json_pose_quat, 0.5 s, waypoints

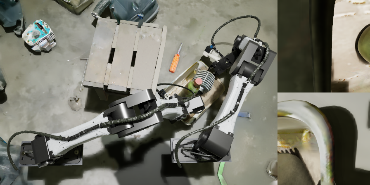R 382 -413 34, -13 47 -87, 50 -73 -47, 8. L 176 -224 69, 17 -18 -97, 56 -79 24, 7. Camera -13 -9 1036, 28 -4 -96, -2 -100 4
{"right": {"position": [0.382, -0.413, 0.034], "rotation": [0.253, -0.930, -0.269, -0.004], "gripper": 0.008}, "left": {"position": [0.176, -0.224, 0.069], "rotation": [0.110, 0.945, 0.304, 0.055], "gripper": 0.007}}

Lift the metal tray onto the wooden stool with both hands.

{"right": {"position": [0.389, -0.413, 0.042], "rotation": [0.253, -0.929, -0.271, -0.016], "gripper": 0.001}, "left": {"position": [0.180, -0.229, 0.071], "rotation": [0.122, 0.939, 0.316, 0.060], "gripper": 0.000}}
